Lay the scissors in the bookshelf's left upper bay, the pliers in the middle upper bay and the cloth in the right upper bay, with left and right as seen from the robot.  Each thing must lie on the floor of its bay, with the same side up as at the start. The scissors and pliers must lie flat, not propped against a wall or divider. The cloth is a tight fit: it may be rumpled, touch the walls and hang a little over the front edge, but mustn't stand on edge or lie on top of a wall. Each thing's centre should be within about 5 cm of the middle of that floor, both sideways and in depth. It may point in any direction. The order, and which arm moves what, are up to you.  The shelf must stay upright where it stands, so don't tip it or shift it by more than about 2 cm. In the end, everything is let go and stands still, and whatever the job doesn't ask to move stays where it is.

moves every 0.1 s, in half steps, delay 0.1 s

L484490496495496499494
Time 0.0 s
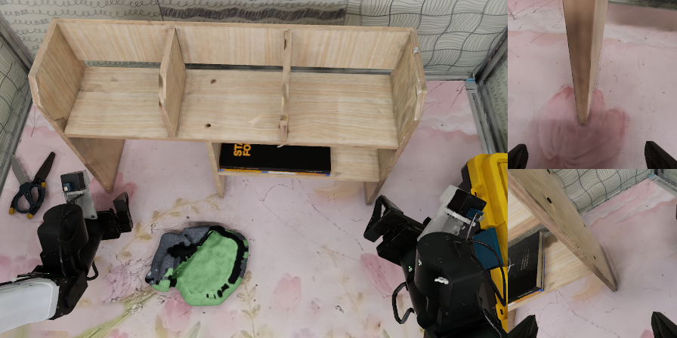C562 R558660309507546588587540472091 L416694334494551586599496510092

L466478489492490498494
L443464489486484496487
L429450493483480494489
L432458493480482493494
L430474490473482493489
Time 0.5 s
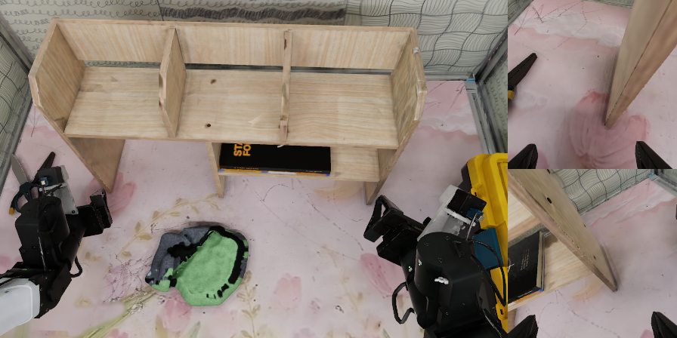C562 R558660309507546588587540472091 L406687333486554583598496519076

L428490488467482491489
L434496490467482491493
L433494500470482492489
L432502507469482490489
L432510509471482489494
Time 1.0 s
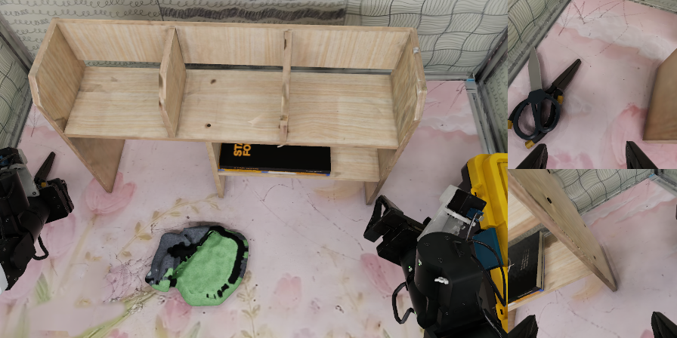C562 R558660309507546588587540472091 L391681334477565572594497533058

L432510514472482491491
L437508515474484492491
L443506517476484491495
L463506508484490493500
L470508504484490493493
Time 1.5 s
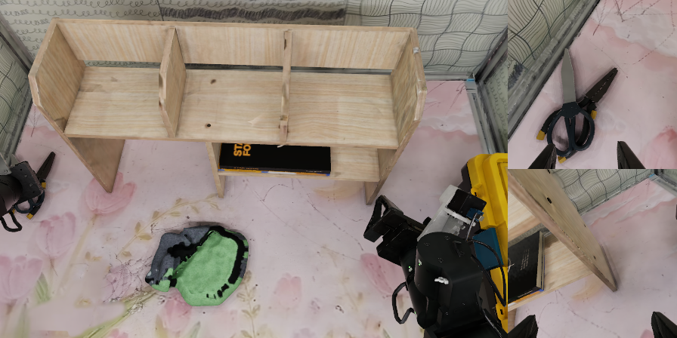C562 R558660309507546588587540472091 L377681339471575559589499545047

L474508503487492494493
L471504510487492494500
L472500507490492494500
L477500504493492495500
L480502502493492495500
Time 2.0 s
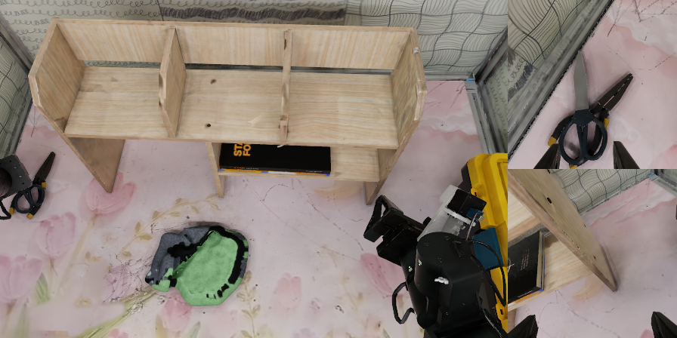C562 R558660309507546588587540472091 L372682340470579553587500549041

L481504504493494495500
L481502507493494495500
L479502508494494497500
L486500504495494496500
L491502501496496498500
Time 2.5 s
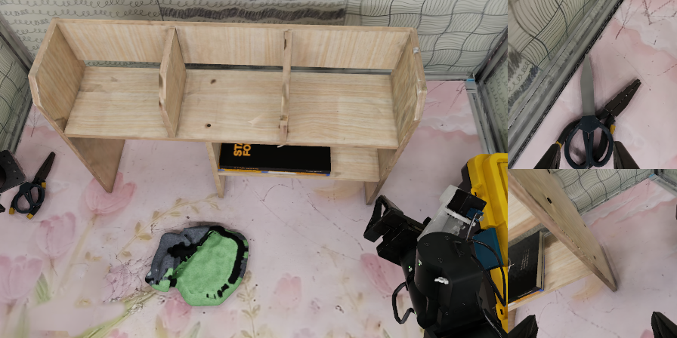C562 R558660309507546588587540472091 L369682342470581550586501551041

L495502499
L493500500
L493500500
L494500501
L494500501
L494500501
L494500501
L494500501
L494498501
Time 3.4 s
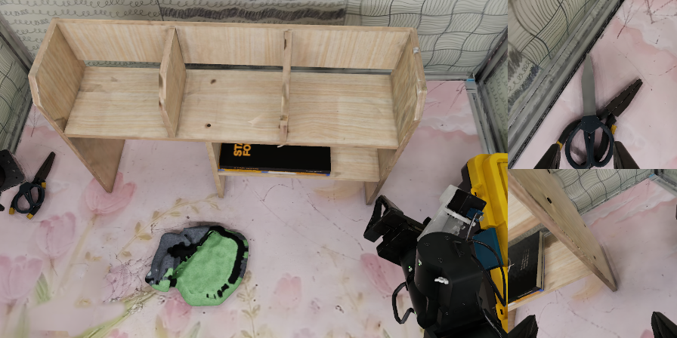C562 R558660309507546588587540472091 L369682342470582549586501551041

L496500500
hold
hold
hold
L492514507
L487530514500498500500
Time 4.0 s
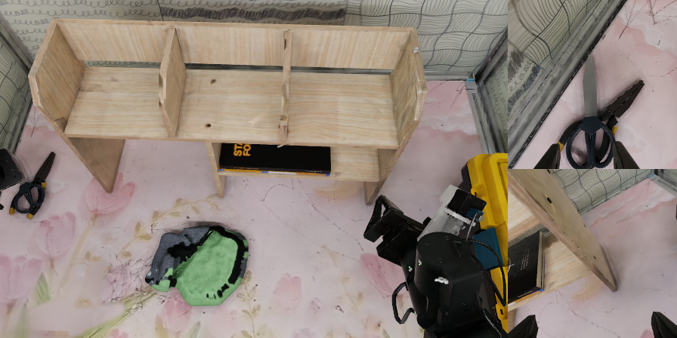C562 R558660309507546588587540472091 L368682342470582548585500552041

L479552528500496500500
L474562538
L473550541505496501500
L474540538508496502500
L478526538511498503500
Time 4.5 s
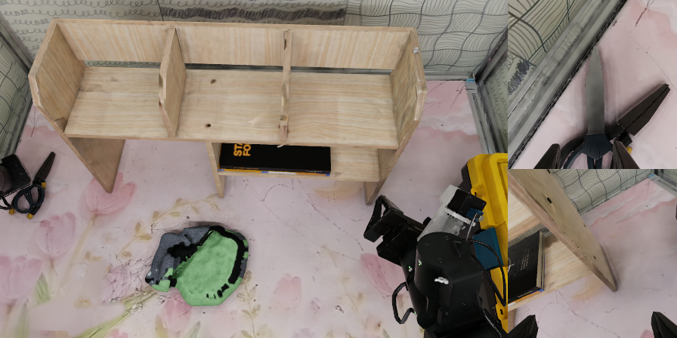C562 R558660309507546588587540472091 L365696345471585543584501554041

L481522534512498505500
L486518529509498504500
L490516522508500502500
L490512519506500503500
L491510517506500503500
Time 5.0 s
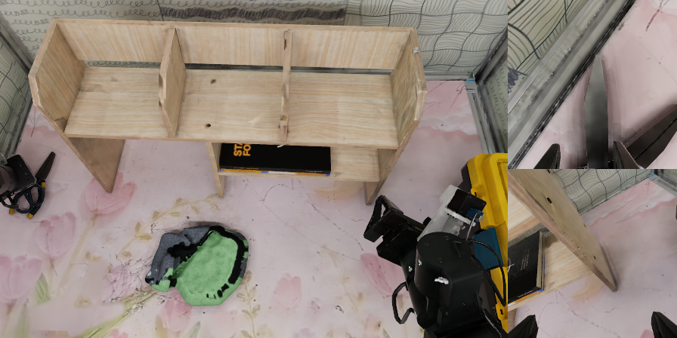C562 R558660309507546588587540472091 L363702348470584545584501555041

L493510516506500503500
L493510516506500503500
L494512513
L494514510
L495510507
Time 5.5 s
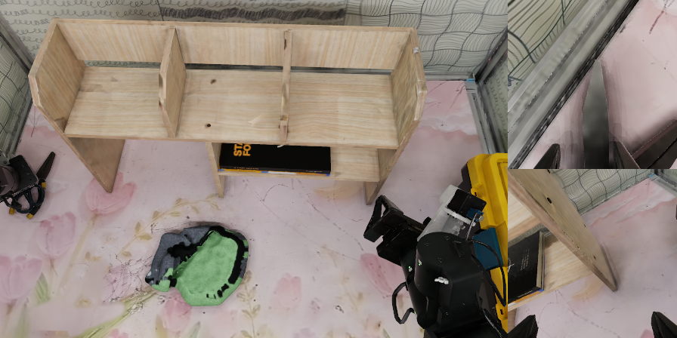C562 R558660309507546588587540472091 L362704350469583546584501555041

L496506505
L498504504
L498504504
L498504501
L501506497
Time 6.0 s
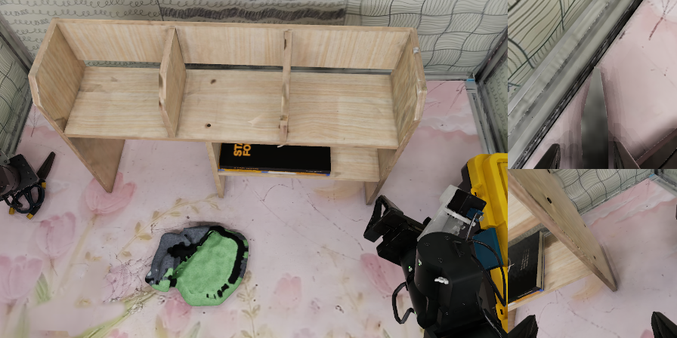C562 R558660309507546588587540472091 L361705351469582547583500555041

L501506497
L500506496
L501506495
L501506495
L501506495
L501506495
L501506495
L503508494
L504510491
L504510491497500499460
L502508492497500499460
L501504495497500499480
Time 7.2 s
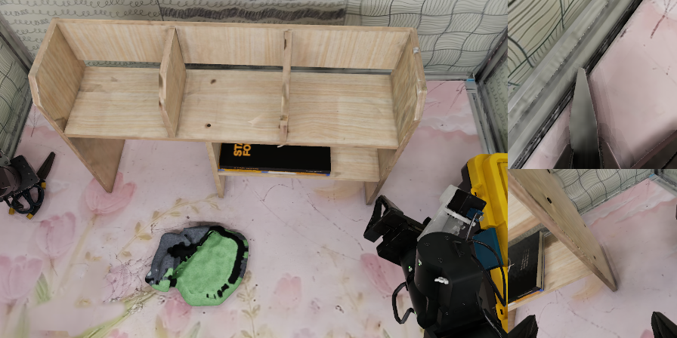C562 R558660309507546588587540472091 L361705351469582548583500555019

L501504495497500499482
L501504495498500501482
L501504495498500501482
L503488494
L503472494
L513434490498502501490
L523398484498504501490
L546362483501510502490
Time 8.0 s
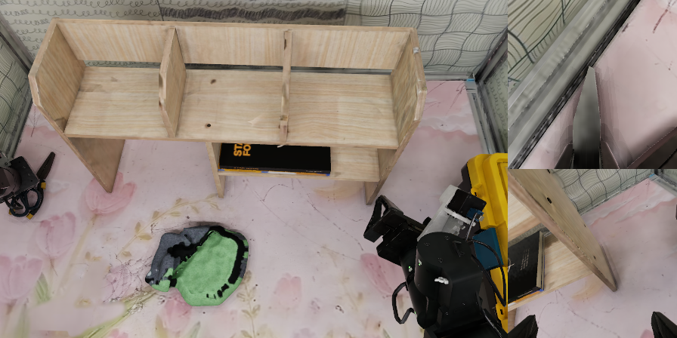C562 R558660309507546588587540472091 L362705349469584545583500555018

L558336489506514503490
L579336489506520503490
L593352481503524501490
L599368471498524501490
L599374464496524500490
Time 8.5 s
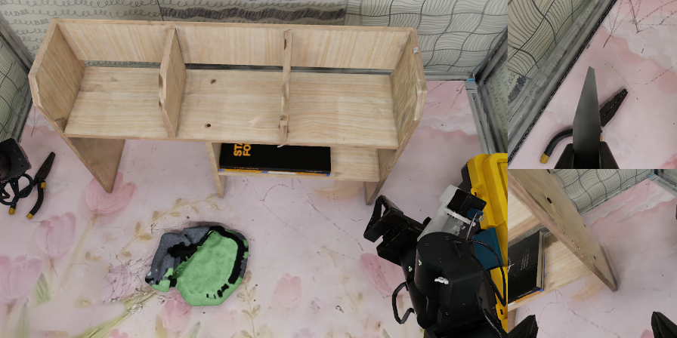C562 R558660309507546588587540472091 L373679347473582551588499548018

L602376460496526500490
L601374455498526501490
L604380449498524501490
L608386442498524501490
L609394437498522501490
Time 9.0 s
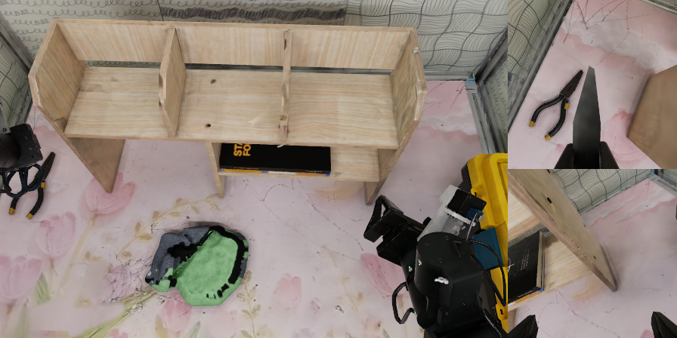C562 R558660309507546588587540472091 L392659343482582554594499533018

L608400431498522501490
L594412432499516503490
L580424435499514503490
L569434439499510503490
L552450454498510501490
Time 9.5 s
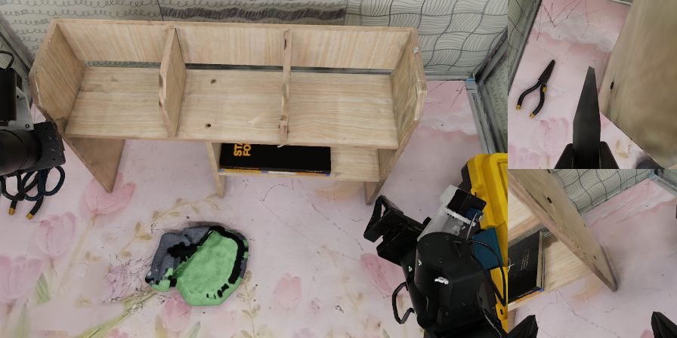C562 R558660309507546588587540472091 L411644335487582555598501522018

L564452454500516500490
L579450457503520494490
L590446460505522493490
L588448468508524486490
L592448475511528482490
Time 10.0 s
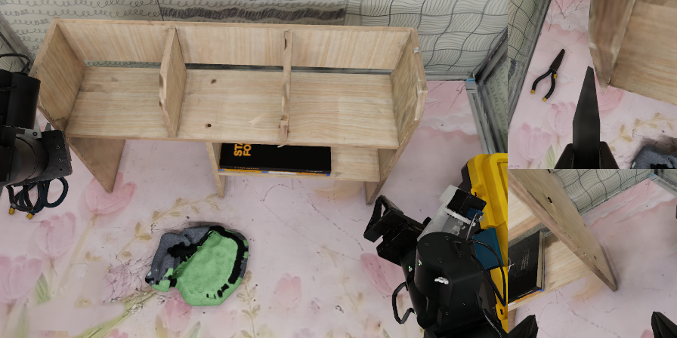C562 R558660309507546588587540472091 L415640327478583551596511524018

L596448482511530480490
L579448484512524484490
L540454481508512491490
L525466479506506494490
L518474478502504496490
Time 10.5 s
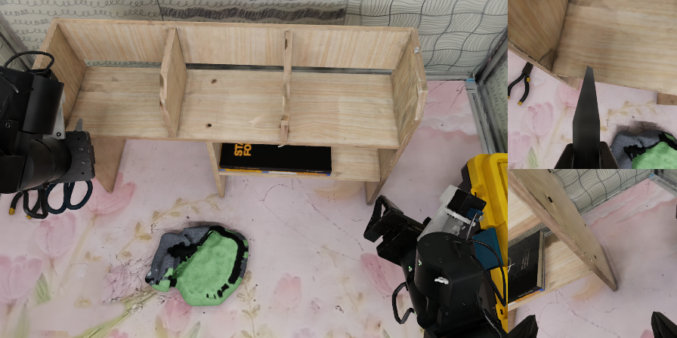C562 R558660309507546588587540472091 L429635326492583555599502511018

L516474479502504496490
L516470479503504498490
L518472478503504498490
L518474478503504498490
L510478481
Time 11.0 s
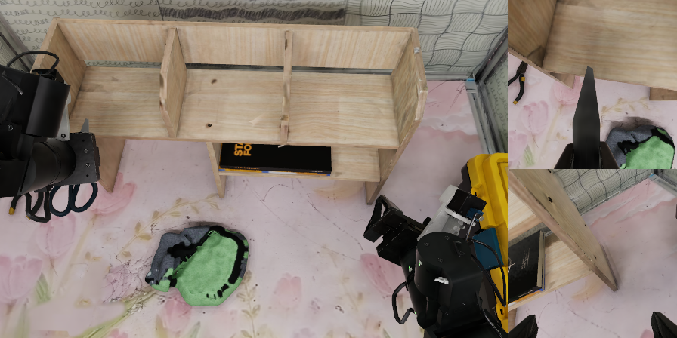C562 R558660309507546588587540472091 L432633324494583555600501508018

L503480485
L501480486
L500478488
L500478488
L500478488
L500480488
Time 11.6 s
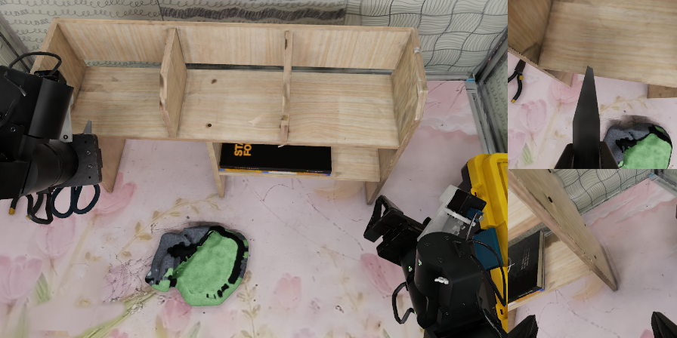C562 R558660309507546588587540472091 L433633324495583555600501508018

L500480488
L500482488
L498484489
L498484489
L497484490
L497484490
L498484492
L498484492
L498484492
L497484490
L498484492
L498484492
L501488513
L503490533
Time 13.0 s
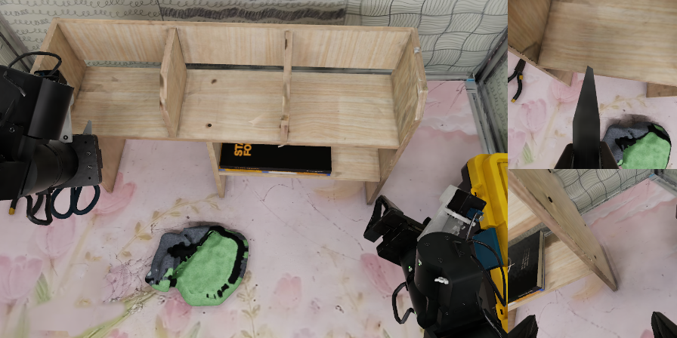C562 R558660309507546588587540472091 L433632323495583555600501508018

L507498560
L510508582
L509512587
L510510589
L512506588503506498490
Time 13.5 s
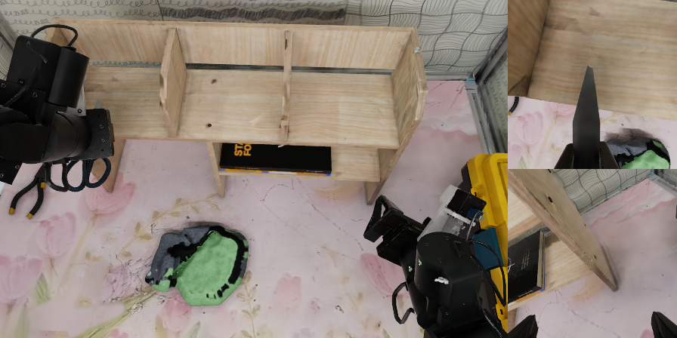C562 R558660309507546588587540472091 L435634335493583555600502509018

L512504585505506497490
L511512579503506498490
L508518567503506498490
L506518554
L504514544
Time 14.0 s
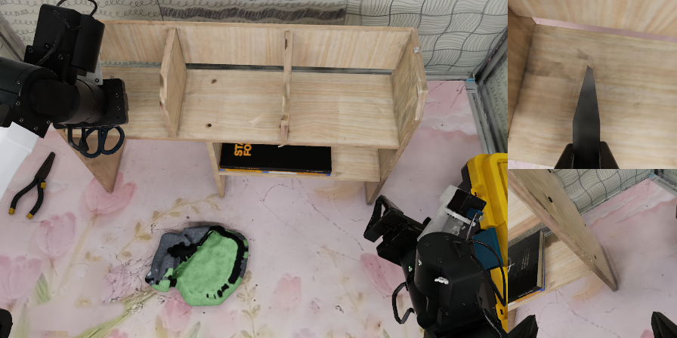C562 R558660309507546588587540472091 L436637350494583555600502509018

L503510537
L503508533
L502508531
L501508530
L503508529
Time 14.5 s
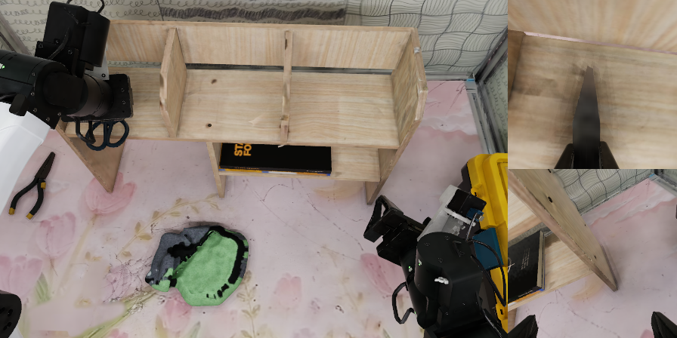C562 R558660309507546588587540472091 L437641355494583555600501508018

L501506522
L501504522
L501506522
L500506521
L501506518
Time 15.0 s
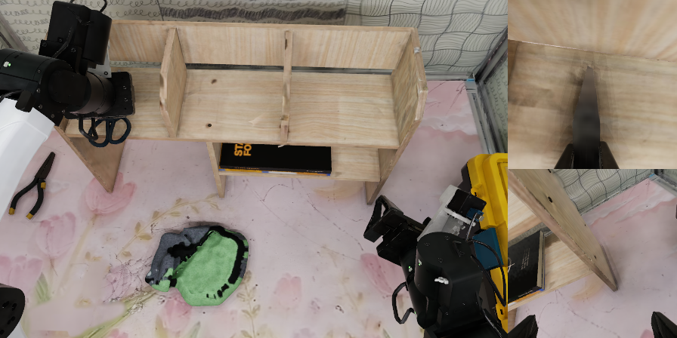C562 R558660309507546588587540472091 L437642357494583556600501508018

L502502515
L501500513
L502500511
L502500511
L502500511
L502500511
L502500511
L502500511
L502500511
L500500512
L501500509
L500500507
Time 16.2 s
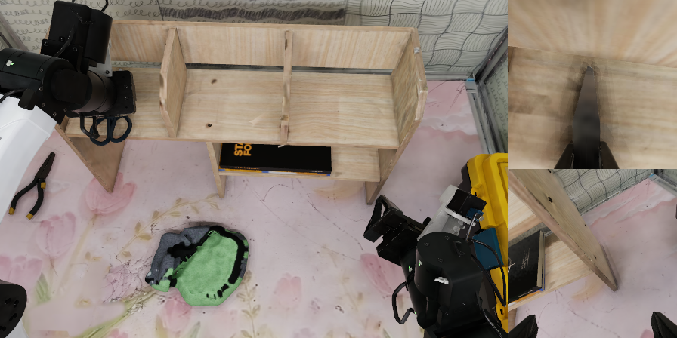C562 R558660309507546588587540472091 L437643358495583556600501507018

L500498504
L502500503
hold
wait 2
L499500503500500500536
L499500503500500500536
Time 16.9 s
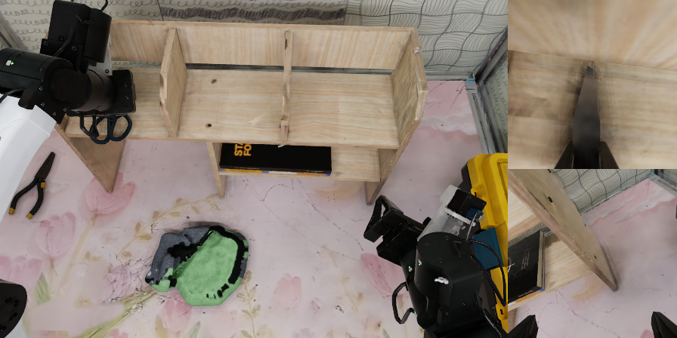C562 R558660309507546588587540472091 L437643359496582557600500507021

L501500502500500500529
hold
L500504500
L500506500
L500506500
L499486491
L501466481
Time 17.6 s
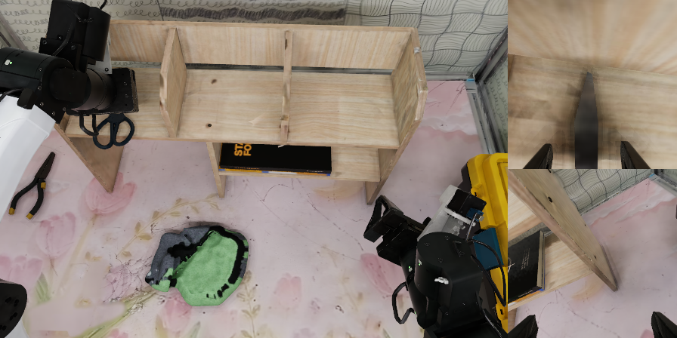C562 R558660309507546588587540472091 L437642359496582558600500507053

L500446447498502501500
L499442410495504503500
L493464384492506502500
L495472371497506502500
L492484375499506503500
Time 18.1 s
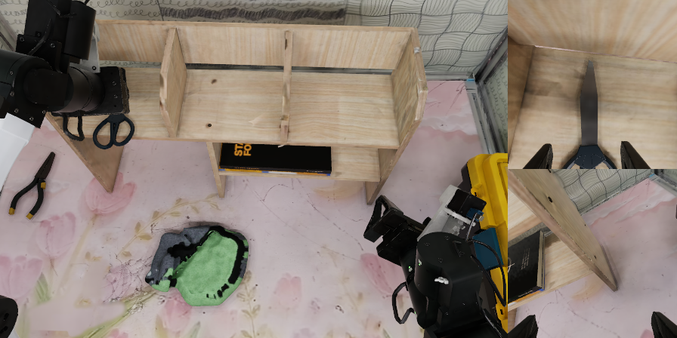C562 R558660309507546588587540472091 L436633351498581558600499505053

L481496395503506501500
L472506412505506501500
L464512422505506501500
L452516440507510500500
L435520459509510499500
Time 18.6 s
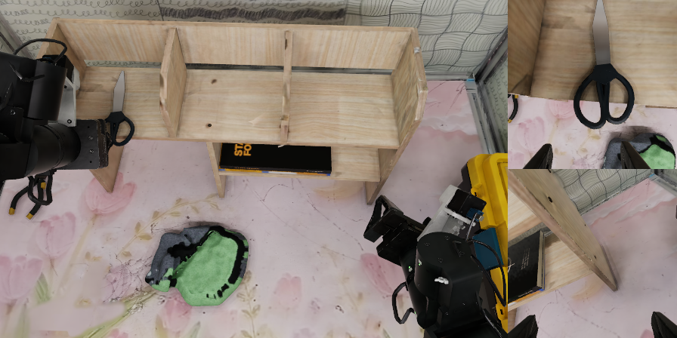C562 R558660309507546588587540472091 L432634330500581559600500500053

L428526472508510498500
L431530484508514498500
L436532493508518498500
L438532497508520498500
L442534499509520499500
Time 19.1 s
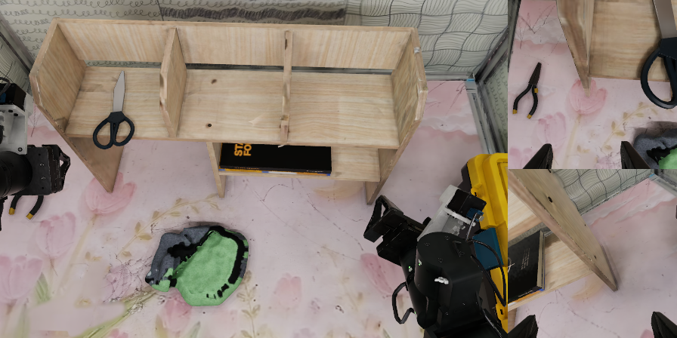C562 R558660309507546588587540472091 L414640325500580561600500500053

L444534502509522499500
L446534503511522498500
L447536508511522498500
L451542512511522498500
L453544515510522497500
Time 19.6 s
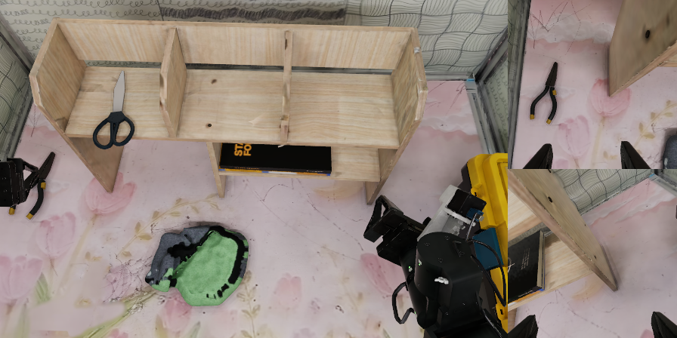C562 R558660309507546588587540472091 L398648326503578563600500496053

L455554522508522498500
L457560525508522498500
L460562527508520498500
L462562531508520498500
L463562535510518497500
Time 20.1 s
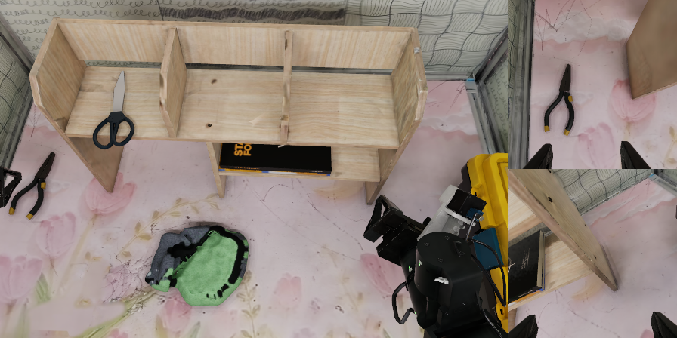C562 R558660309507546588587540472091 L385659330508576564599499489053

L464562534510518497500
L468566537510518497500
L473562537508516498500
L478556534508516498500
L490536522508512498500
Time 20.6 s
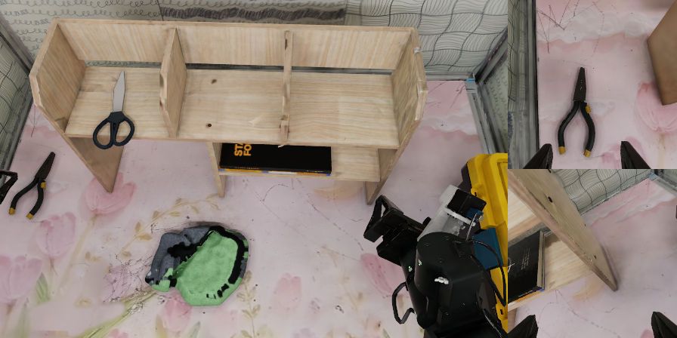C562 R558660309507546588587540472091 L375672337512575565599499483053

L493526520508512498500
L495520519508510498500
L496524516507510496500
L495522515504508495500
L496512514505506497500
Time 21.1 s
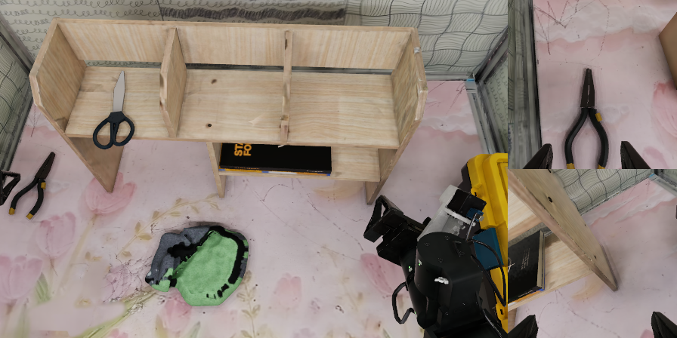C562 R558660309507546588587540472091 L371680341514574566598500479053

L499508514505506497500
L499506514507506496500
L498506513506506494500
L497508511504506495500
L501506509504506495500
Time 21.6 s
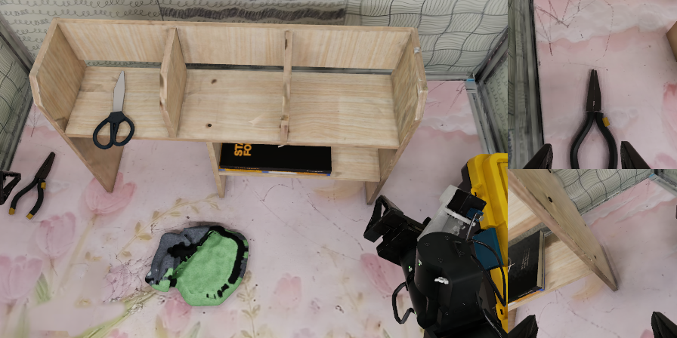C562 R558660309507546588587540472091 L369683343515573567597500478053

L506502506504506495500
L508498502502504496500
L508498502502504496500
L510498501501504495500
L510498501501504495500
L509498499501504495500
L509498499501504495500
L509498499501504495500
L509498499501504495500
L509498499501504495500
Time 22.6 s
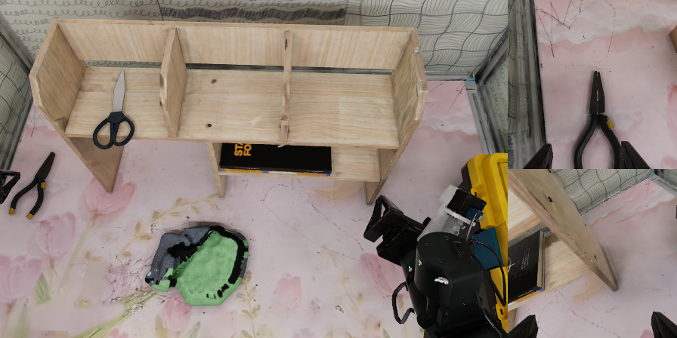C562 R558660309507546588587540472091 L369683344516572568597501477053

L509500499
L506502499
L504502500
L503504498
L503502498
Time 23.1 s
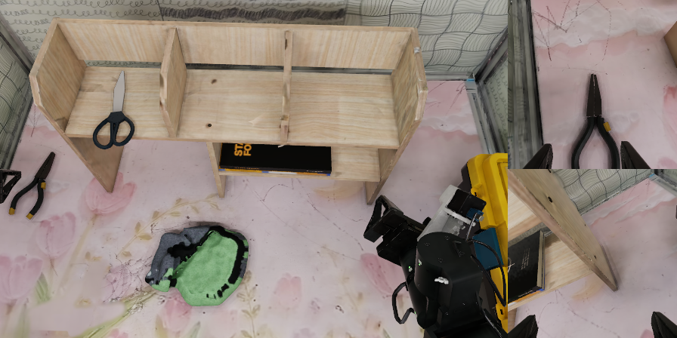C562 R558660309507546588587540472091 L369683344518571568597500475053

L503504498
L502504496
L502504496
L502504496
L502504496
L502504496
L505518509
L508532521495498499500
L512554537493498500500
L513562550494498501500
L512554553496496505500
